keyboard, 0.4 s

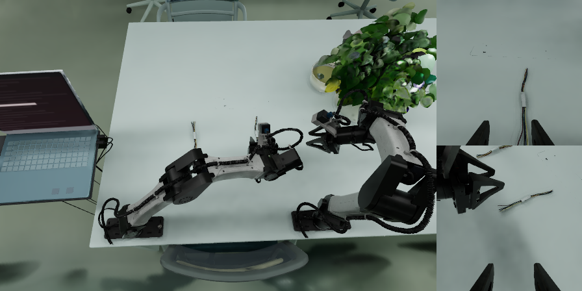R 328 697 394, -71 65 27, 38 3 92, 41. L 149 754 424, -11 41 91, 99 1 11, 42. Camera 858, 0 89 46, 100 0 0

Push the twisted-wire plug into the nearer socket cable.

L> a1 w1 x1
